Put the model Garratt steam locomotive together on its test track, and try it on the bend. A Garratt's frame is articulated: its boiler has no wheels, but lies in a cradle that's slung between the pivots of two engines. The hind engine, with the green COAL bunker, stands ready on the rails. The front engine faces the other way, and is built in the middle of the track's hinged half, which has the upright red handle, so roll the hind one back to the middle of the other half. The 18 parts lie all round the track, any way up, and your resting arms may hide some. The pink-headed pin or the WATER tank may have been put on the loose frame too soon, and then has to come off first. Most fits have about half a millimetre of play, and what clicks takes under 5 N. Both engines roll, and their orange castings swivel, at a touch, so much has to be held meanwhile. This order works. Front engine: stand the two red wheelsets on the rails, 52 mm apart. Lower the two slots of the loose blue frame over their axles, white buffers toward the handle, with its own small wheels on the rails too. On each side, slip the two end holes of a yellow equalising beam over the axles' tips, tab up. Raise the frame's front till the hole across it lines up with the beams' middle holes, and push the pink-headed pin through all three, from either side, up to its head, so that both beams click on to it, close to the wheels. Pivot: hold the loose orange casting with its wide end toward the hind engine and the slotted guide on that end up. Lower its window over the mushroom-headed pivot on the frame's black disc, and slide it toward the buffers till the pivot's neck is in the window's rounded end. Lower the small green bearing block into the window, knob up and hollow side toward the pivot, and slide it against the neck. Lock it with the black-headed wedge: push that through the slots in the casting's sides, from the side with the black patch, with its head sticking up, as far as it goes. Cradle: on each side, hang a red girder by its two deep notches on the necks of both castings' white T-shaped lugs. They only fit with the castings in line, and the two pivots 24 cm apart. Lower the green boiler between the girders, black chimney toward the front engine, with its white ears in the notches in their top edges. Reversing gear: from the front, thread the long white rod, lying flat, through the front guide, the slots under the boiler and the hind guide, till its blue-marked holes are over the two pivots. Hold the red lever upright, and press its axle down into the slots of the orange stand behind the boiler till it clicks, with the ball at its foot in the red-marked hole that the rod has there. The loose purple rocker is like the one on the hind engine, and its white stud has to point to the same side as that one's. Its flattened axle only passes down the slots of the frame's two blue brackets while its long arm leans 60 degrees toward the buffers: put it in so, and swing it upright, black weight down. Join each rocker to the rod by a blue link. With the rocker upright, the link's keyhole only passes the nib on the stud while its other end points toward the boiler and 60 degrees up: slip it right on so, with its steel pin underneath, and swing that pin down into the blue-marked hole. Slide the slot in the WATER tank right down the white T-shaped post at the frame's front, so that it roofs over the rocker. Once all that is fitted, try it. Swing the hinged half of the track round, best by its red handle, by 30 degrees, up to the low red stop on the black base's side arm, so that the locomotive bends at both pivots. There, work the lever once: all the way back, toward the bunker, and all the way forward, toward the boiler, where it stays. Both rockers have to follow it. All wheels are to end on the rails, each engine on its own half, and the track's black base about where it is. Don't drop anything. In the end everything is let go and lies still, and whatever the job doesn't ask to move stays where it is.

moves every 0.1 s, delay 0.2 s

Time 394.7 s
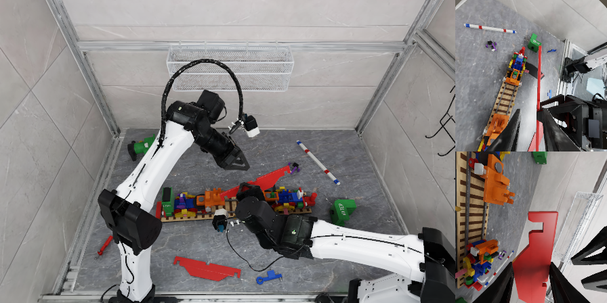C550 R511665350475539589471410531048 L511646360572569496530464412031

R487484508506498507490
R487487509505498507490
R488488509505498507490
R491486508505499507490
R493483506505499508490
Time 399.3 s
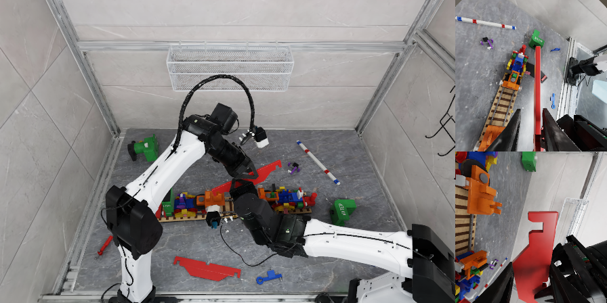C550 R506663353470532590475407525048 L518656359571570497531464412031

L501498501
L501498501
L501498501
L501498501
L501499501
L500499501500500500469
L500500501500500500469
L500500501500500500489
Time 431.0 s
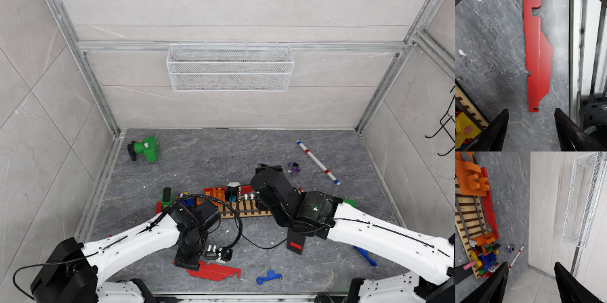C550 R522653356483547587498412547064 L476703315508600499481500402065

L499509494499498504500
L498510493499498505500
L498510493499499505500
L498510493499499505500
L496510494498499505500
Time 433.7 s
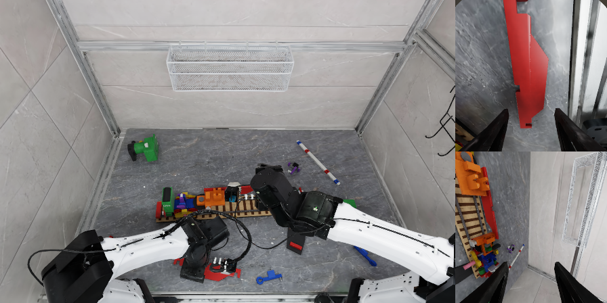C550 R522653356483547587498412547064 L478713311503600500482501402065

L506510504502500497500
L504509504
L503510503501499498500
L501509502500499499500
L501508501
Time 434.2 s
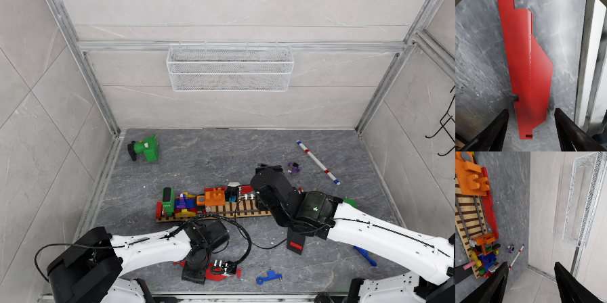C550 R522653356483547587498412547064 L478717311503600501482502402065

L500505501
L501503501
L502501502
L503501502
L502501502
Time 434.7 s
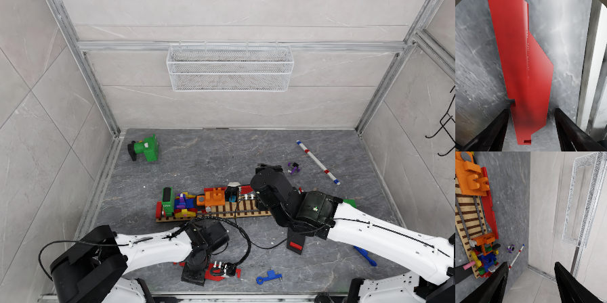C550 R522653356483547587498412547064 L478718311503600501482501402065

L502501502
L502501501
hold
hold
L501500500500500500477
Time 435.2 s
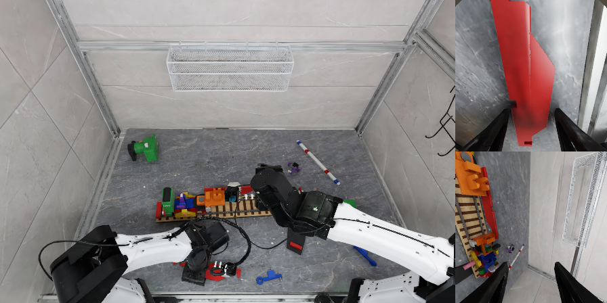C550 R522653356483547587498412547064 L478719311504600501482502402065

L500500500499500500477
L500500500499500501488
L500500499499500501495
L500500500499500501495
L500500500499500501495
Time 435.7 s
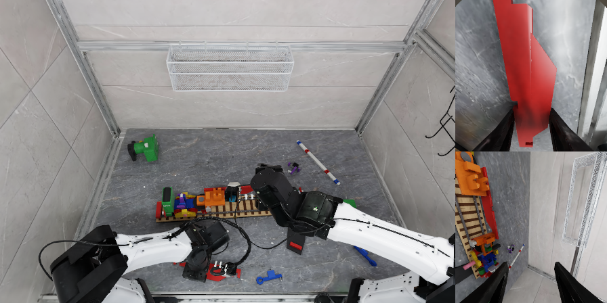C550 R522653356483547587498412547064 L478719311504600501482502402048

R500500500498499501500 L500498500500500501489
R501500501495499503500 L500496500
R501500500489499506500 L500490500
R501501499484498508500 L500484500
R501503496479498510500 L503475504503501500490
R501508493475497511500 L507468508507501498490
R501512490473496511500 L513462517514502498490
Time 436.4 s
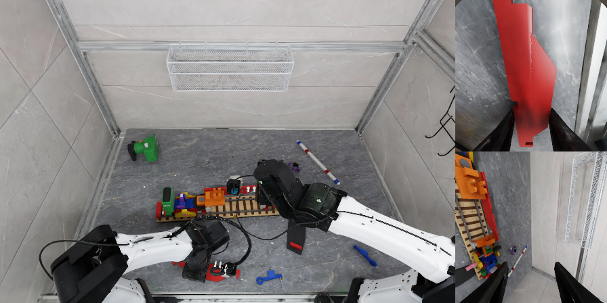C550 R523650359479553582505416555064 L477717310501600500482500402048

R501514488471496511500 L516460523520503499490
R501514486471495511500 L518460528524504500490
R500513485470495511500 L518459532527503500490
R499512483477495508500 L512468527522501499490
R498511482477495508500 L514465528523501498490
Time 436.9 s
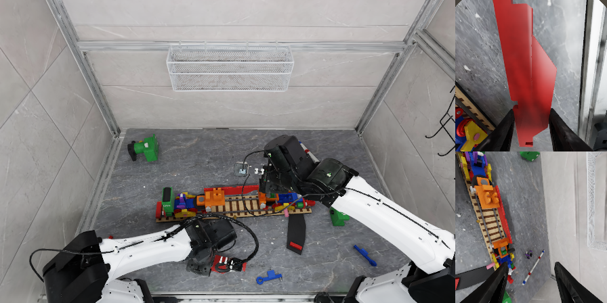C550 R525651360470569565515436575064 L484705316503598518476518405047

R498510482475495509500 L516462531525502498490
R499507486479496508500 L516465526522502497490
R500507486478497509500 L519461529524502496490
R499508482476496510500 L520458532526503496490
R498506483480496508500 L519462528523502496490
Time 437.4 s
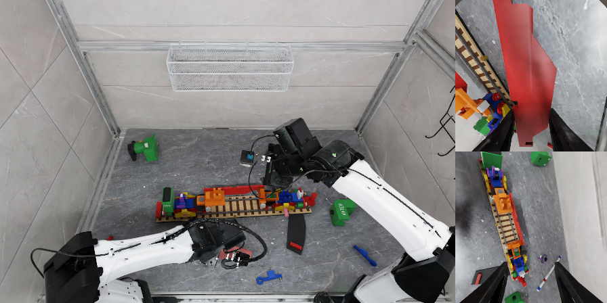C550 R525652359461578549519455587064 L487697323502593538472537411047

R499506484478496509500 L521460529523503495490
R498505481475495510500 L521461529524503495490
R499504483472496512500 L524455532528504495490
R500504482470496513500 L528449536531504495490
R498505478476496510500 L524455530525503494490
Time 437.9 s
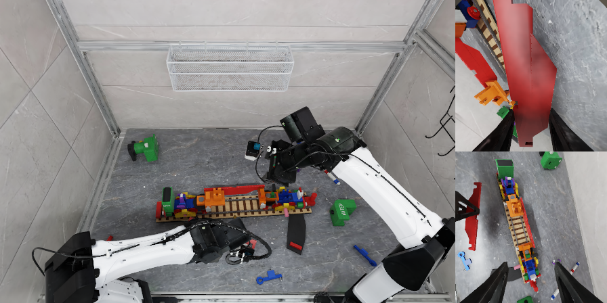C550 R526652360452582532522476594064 L492689329504583556466554423047

R497504476476495510500 L525453531527503494490
R497502476475495511500 L525450532528503495490
R497500479479496509500 L522456527524502494490
R498501481481496508500 L522453528526502494490
R497501478483495507500 L524448531529502493490
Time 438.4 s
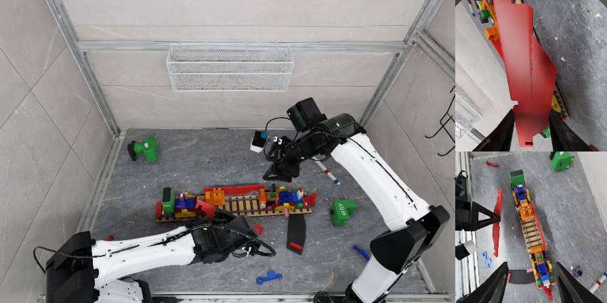C550 R527652360443581515523499597064 L498680338509567574461570440047

R496499479486496506500 L519454526525501493490
R497500482488496504500 L518455527525500494490
R497500482490496503500 L516458525524500495490
R497500484491497503500 L515460523523500495490
R498501484492497502500 L512460522522499494490
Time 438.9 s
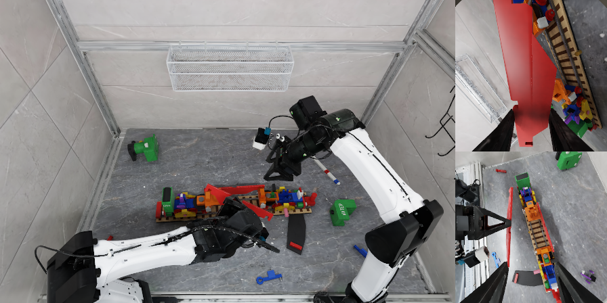C550 R526652358440580507522507597064 L505670344515549586458582461047

R498501484492497502500 L509461520520499493490
R498501487493497502500 L508462519518498492490
R499501490495498501500 L506465516516498492490
R499501495497499501500 L505467513515498492490
R499500498 L503471510512498492490
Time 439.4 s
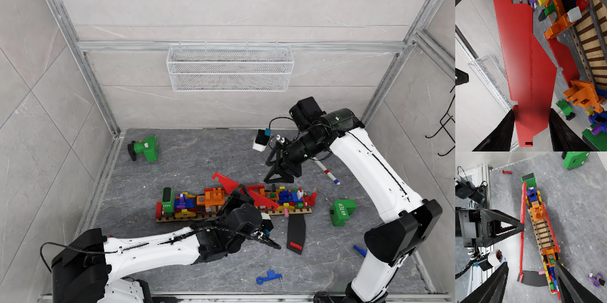C550 R526652355439579501519514597064 L510664350519534592456587477047

L502472510511497492490
L502472510511497492490
L501473510511497492490
L500473509511497491490
L499476507509497491490
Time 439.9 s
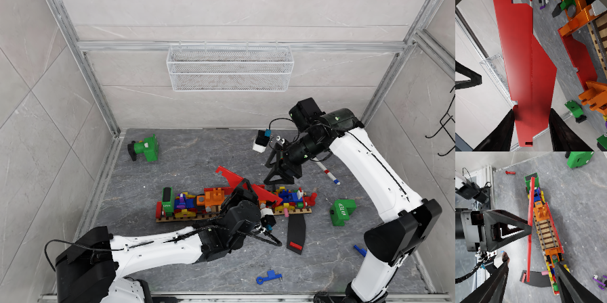C550 R526652354438579500519515597064 L512661352521527594455588485047

L498478505507497491490
L497480504506497491490
L497481503505496491490
L496482503505496492490
L496482503505496492490
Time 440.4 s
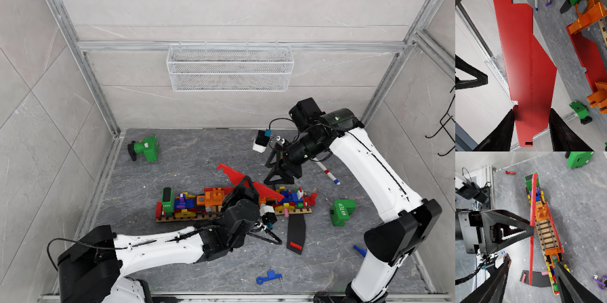C550 R526652354438579500519515597064 L512660353521523595455589488047

L497483503505497492490
L498486502504498493490
L498489501502499495490
L499494500501499497490
L499496500
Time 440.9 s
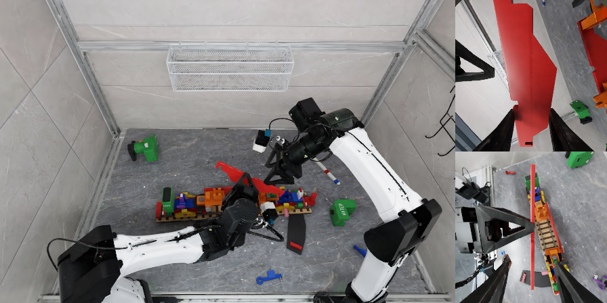C550 R526652354438579500519515597064 L512656354520518596461592491047

L499496499
L500497499
L500497499
L500497499
hold
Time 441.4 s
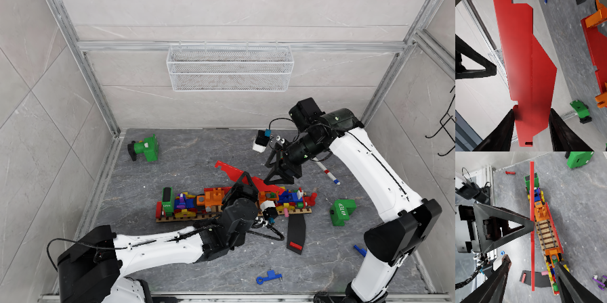C550 R526652354438579500519515597064 L511656354519518597461592491047

hold
hold
hold
hold
R498502501500500499470
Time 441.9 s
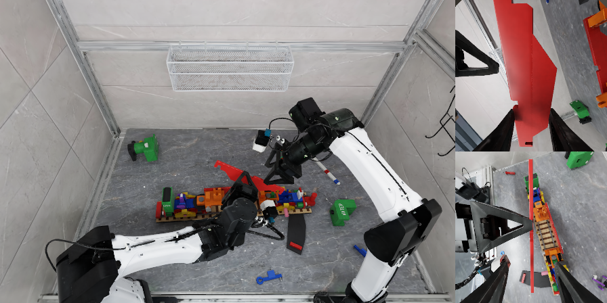C550 R526652354438579500519515597064 L511655354519517597463592491047

R496504502500500499470
R493507503500500499483
R491509504
R488512502
R489515501
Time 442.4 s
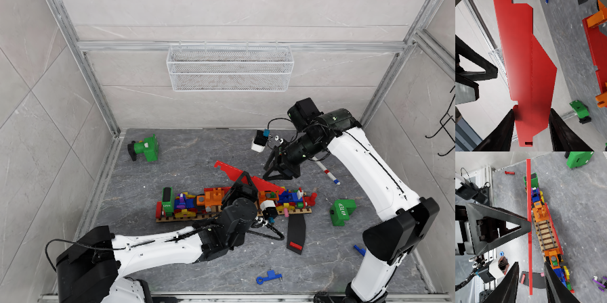C550 R524653355438578500519515597034 L511655353519518597462592491047

R491517501
R493514501
R494512501
R495511500
R495511499
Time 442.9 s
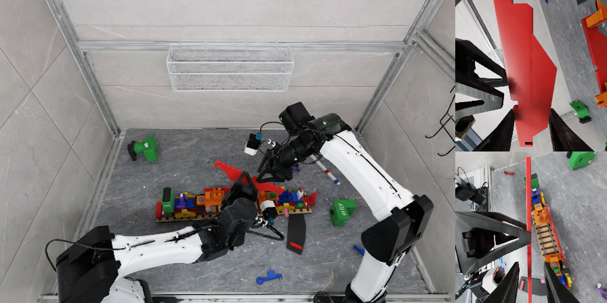C550 R520657355438578500518515597034 L511656353519518597462592490047

R497509497499500499500
R498509495
R499506495
R500504496
R501500497
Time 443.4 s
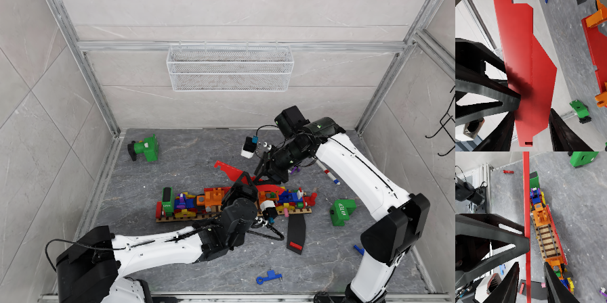C550 R518661355439579499518516597034 L511656353519518597462592491047

R501500497
R501500497
R502500497
R502500497
R502499497
R501497498
R501496498
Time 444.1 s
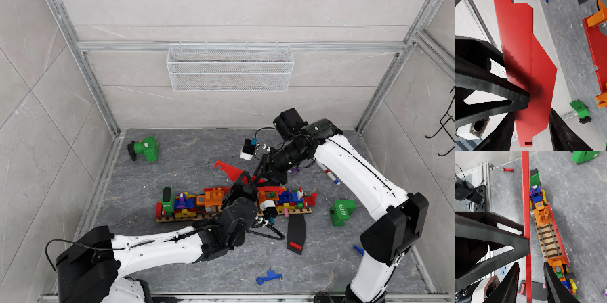C550 R518662355439579498519517597034 L511655354519518597462592491047

R501495499
R501497499
hold
hold
R500501501499500499466
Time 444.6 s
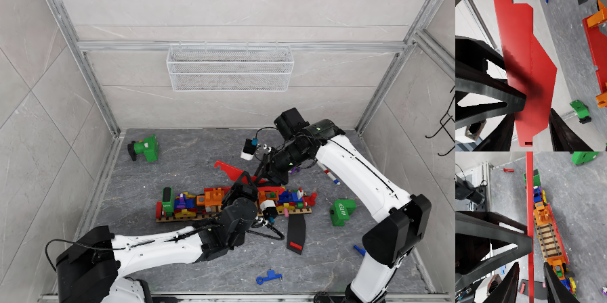C550 R519661354439579499519515597034 L511655354519518597462592491047

R500501501499500499466
R500501501499500499487
R500501501499500499495
R500500501499500499495
R500501501499500499495
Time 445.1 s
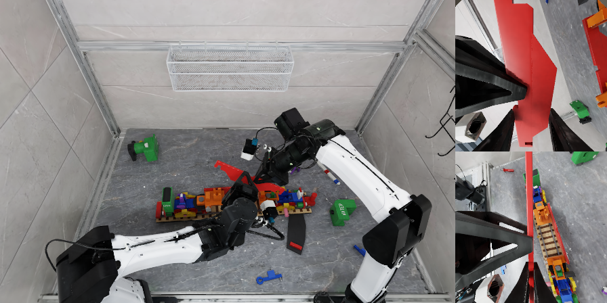C550 R519661354439579499519516597006 L511655353519518596462592491047

hold
R499502501 L500502500500500501518
R499502501 L500502500500500501518
R499502501 L500502500500500501513
L500502500
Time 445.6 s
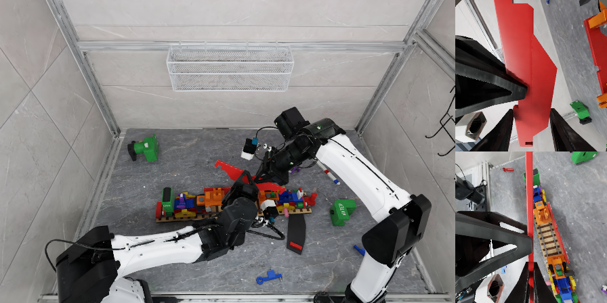C550 R519661354440580499519516597006 L511655354520517596463592491063

L500502500
R499498500 L500502500
L500502500
L500502500
L500502500
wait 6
L499502500
L499502500
L500502500
L500502500
L500502500
L499502500
L499502500
L499502500
L500502500
L500502500
L500502500
L500502500
L500502497
L499501494
L497500487
L496497479
